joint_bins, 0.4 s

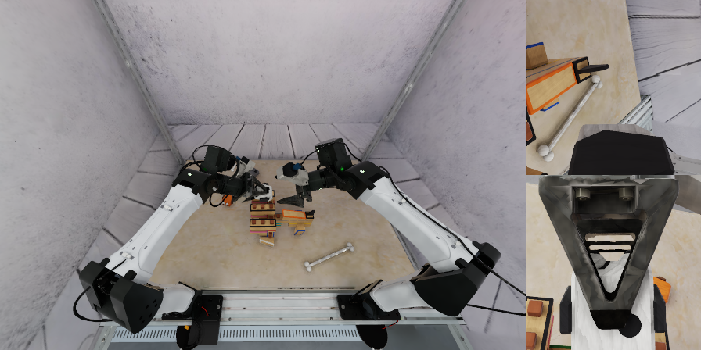R joints 32 89 93 -46 -44 -48, 283 6 338, 9 87 -49, 97 2 23, 84. L joints -20 83 83 -49 50 -34, 287 62 312, 13 -86 -50, -17 -51 84, 32. Camera -43 62 784, 65 0 -76, 0 -100 0

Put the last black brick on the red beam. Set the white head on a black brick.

141 137 129 139 142 137 233 128 128 128 128 128 128 0
